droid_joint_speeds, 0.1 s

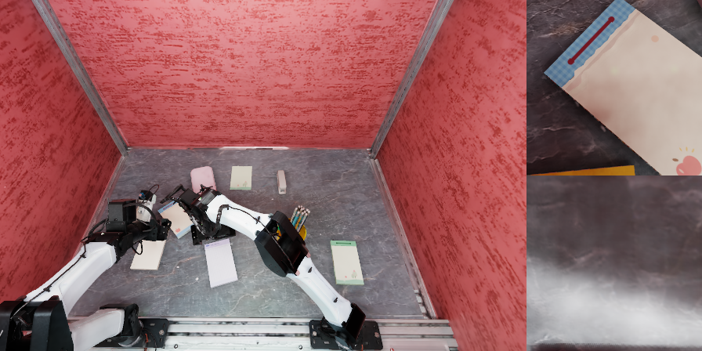R joints 56 141 125 -70 0 39, 284 99 36, 4 4 -100, 29 -96 -2, 93. L joints 1 66 32 -15 5 6, 308 295 100, 65 -8 -75, -12 -99 0, 92. Camera -114 -62 882, 63 0 -78, 1 -100 1

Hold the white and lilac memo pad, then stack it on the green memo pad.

[0.00, 0.00, -0.04, 0.05, 0.00, -0.01, 0.00, 0.00, 0.00, 0.00, 0.00, 0.00, 0.00, 0.00]
